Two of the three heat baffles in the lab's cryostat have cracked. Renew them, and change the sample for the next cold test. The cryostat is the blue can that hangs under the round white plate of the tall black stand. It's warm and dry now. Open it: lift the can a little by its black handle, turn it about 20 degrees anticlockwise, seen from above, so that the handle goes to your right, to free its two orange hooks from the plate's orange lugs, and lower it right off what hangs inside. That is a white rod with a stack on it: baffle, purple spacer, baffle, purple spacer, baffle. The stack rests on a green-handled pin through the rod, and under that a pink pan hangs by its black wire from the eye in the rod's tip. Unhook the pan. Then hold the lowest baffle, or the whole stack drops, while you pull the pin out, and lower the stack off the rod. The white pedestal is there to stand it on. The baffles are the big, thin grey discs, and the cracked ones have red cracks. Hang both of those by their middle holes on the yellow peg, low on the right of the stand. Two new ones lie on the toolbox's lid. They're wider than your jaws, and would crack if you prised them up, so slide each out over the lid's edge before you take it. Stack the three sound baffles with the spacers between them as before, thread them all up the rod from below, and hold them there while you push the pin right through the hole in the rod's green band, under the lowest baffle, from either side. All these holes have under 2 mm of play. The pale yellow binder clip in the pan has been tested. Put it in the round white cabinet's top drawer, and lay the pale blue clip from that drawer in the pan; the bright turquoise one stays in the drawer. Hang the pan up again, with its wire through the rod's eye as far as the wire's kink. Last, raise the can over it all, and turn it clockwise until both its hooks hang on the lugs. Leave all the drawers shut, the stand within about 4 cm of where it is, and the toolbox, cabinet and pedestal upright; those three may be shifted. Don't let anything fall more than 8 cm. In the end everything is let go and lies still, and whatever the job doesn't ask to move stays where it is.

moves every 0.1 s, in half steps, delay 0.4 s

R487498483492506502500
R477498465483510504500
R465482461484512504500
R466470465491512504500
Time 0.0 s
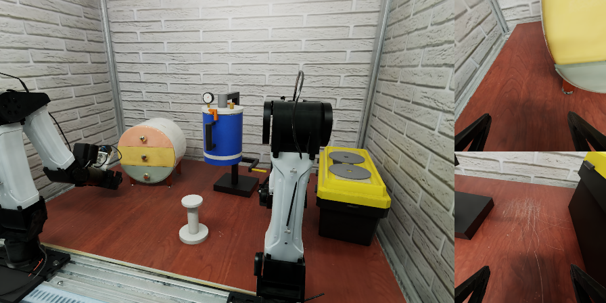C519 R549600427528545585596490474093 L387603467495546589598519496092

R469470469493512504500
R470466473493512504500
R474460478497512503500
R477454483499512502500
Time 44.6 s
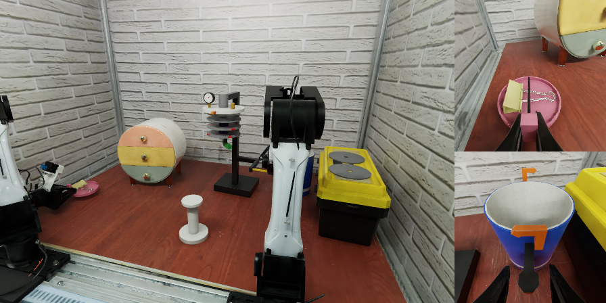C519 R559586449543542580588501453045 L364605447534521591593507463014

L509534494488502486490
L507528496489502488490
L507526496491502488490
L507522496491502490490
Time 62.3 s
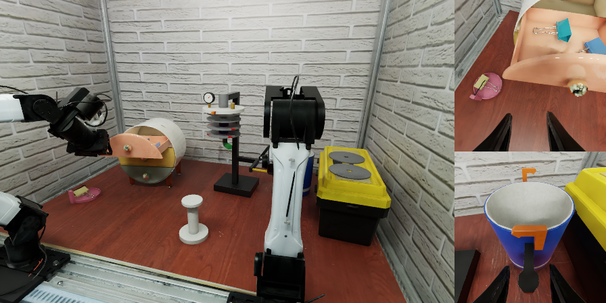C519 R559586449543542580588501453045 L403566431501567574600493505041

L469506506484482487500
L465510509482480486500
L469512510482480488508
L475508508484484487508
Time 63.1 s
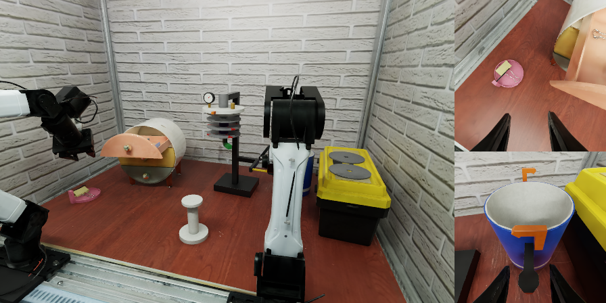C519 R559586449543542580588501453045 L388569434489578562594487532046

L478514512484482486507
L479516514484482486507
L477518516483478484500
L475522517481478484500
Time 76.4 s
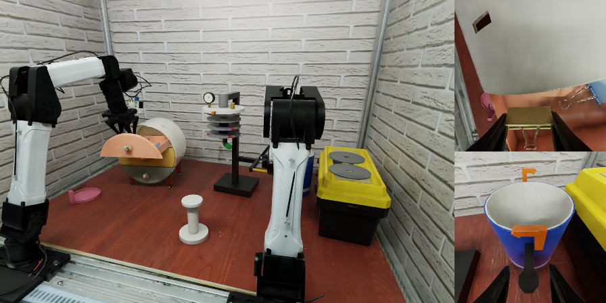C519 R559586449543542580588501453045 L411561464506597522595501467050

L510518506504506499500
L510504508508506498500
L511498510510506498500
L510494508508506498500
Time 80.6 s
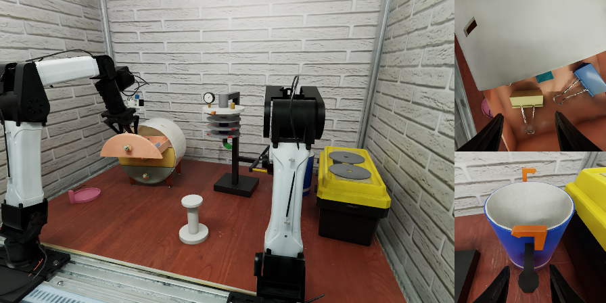C519 R559586449543542580588501453045 L413559462512595529591502458062

L522506507500534494500
L521506509500532494500
L523506509499534494494
L523508509499534494494
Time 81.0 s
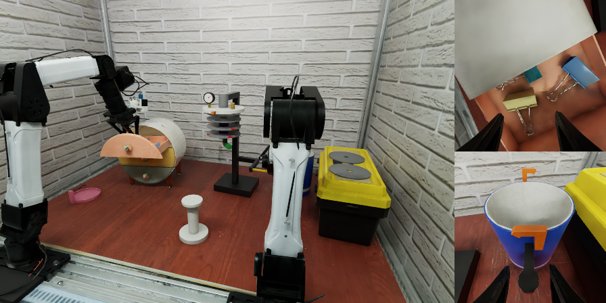C519 R559586449543542580588501453045 L415559461516595528584501446062

L523510509499536494494
L522512505499534494500
L522510507499534494493
L520510505499532494495
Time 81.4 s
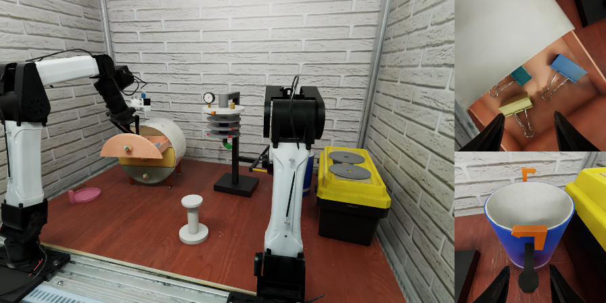C519 R559586449543542580588501453045 L417558461522594526574501433059

L522510507499534494500
L521512503499534494500
L522514505499534494494
L521514503497534495494
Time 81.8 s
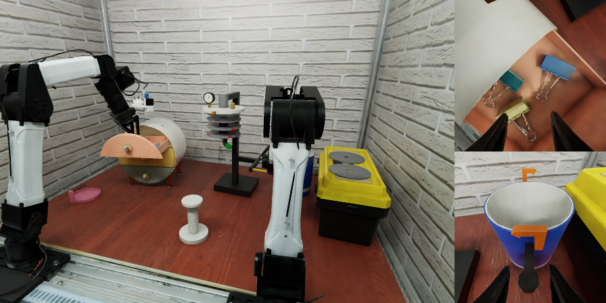C519 R559586449543542580588501453045 L419558460528593522561500421050

L521514503496532493491
L521512501498532492494
L522514498498534492500
L522514498498536492500
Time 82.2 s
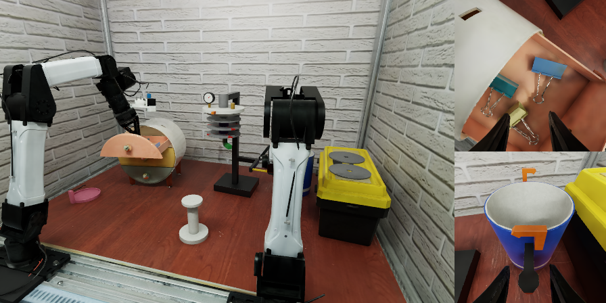C519 R559586449543542580588501453045 L421558460532593518548501412045

L523514500498536492500
L523516500496534493500
L522514498496534493500
L522514496496534491500
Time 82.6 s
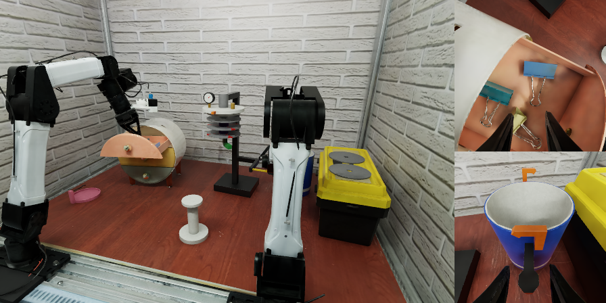C519 R559586449543542580588501453045 L423558459536592514534501406037

L523514494496538491500
L525514492498540490500
L526514497498536490500
L525516500496530491500
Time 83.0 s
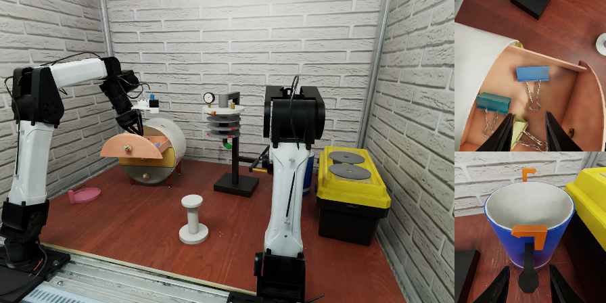C519 R559586449543542580588501453045 L425559459539592510519502402037

L521514503494520493500
L516514500494512493500
L514512498492508494500
L512512497492504494500
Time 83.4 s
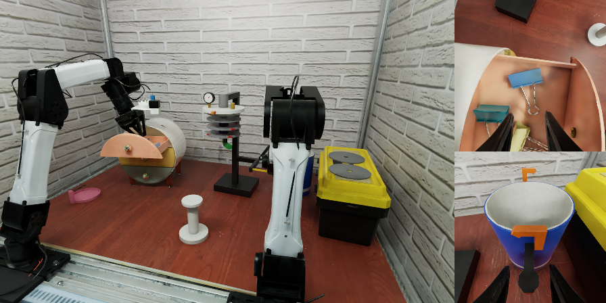C519 R559586449543542580588501453045 L426559459541591504503504400037

L512512497492504494500
L512512499492504494500
L510512499493502496500
L508512500493502498500
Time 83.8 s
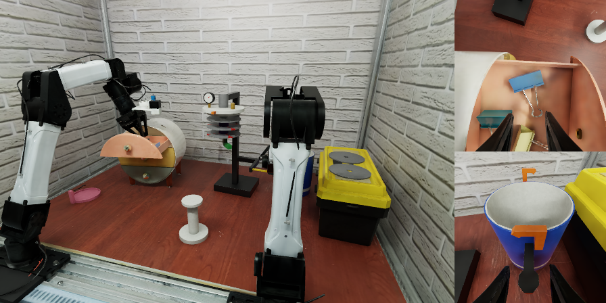C519 R559586449543542580588501453045 L427560460542591503497505400037

L504504501
hold
L500494500
hold
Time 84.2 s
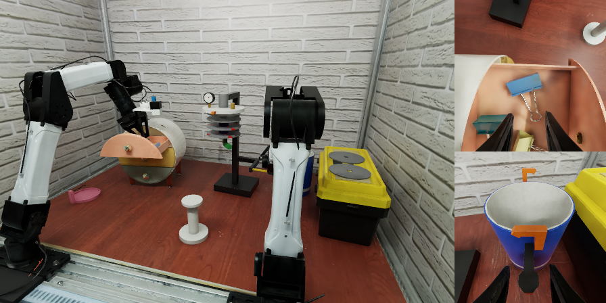C519 R559586449543542580588501453045 L428561459544590500496502400037

hold
hold
L497512503503494512500
L495524505506490523500
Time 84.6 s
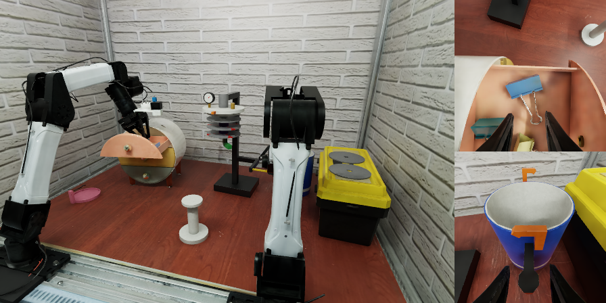C519 R559586449543542580588501453045 L429561459545589499495501400037

L493526506506490523500
L494530501504492522500
L492526502505492519500
L490520502504492516500
L494516501505494513500
L495514503504494509500
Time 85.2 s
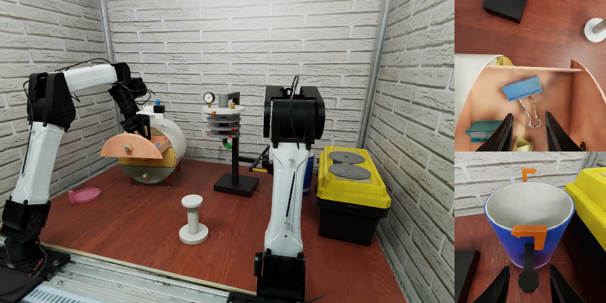C519 R559586449543542580588501453045 L429563459540592499496501400037

L495512503504494509500
L494510500504496507500
L493512498504496507500
L493512496502496508500
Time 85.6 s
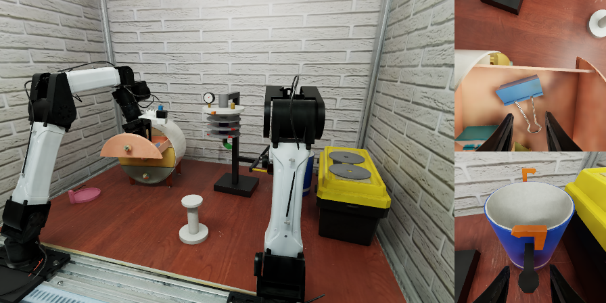C519 R559586449543542580588501453045 L430567459534594499497500400037

L493504498504496507500
L494496501505496505500
L492496502505496505500
L492496502505496505500
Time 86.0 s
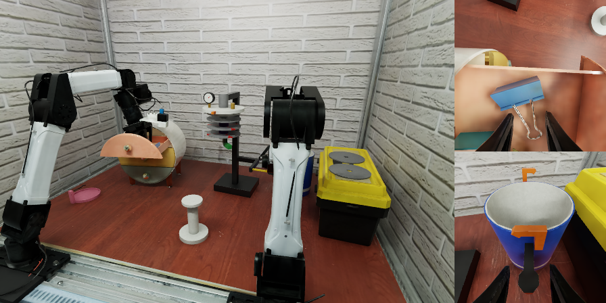C519 R559586449543542580588501453045 L430570458533595498497499400037

L492496502505496505500
L494494500505496505500
L494494500505496503500
L496494499
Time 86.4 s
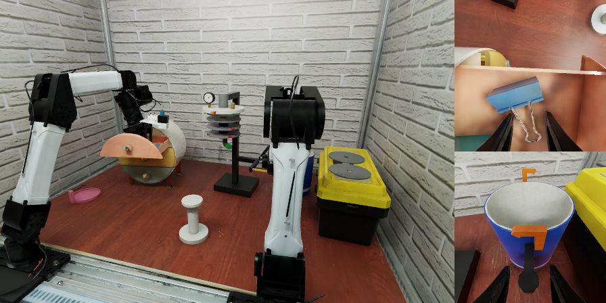C519 R559586449543542580588501453045 L430570458532595497496498400037

L498496500
hold
hold
hold
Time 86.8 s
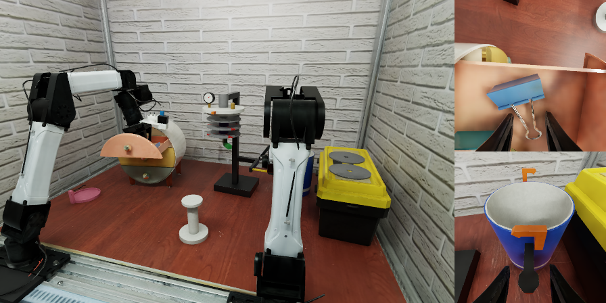C519 R559586449543542580588501453045 L429570458530595500498500400037

hold
L501500498498502500462
L501500498498502500462
L501502498498502500484
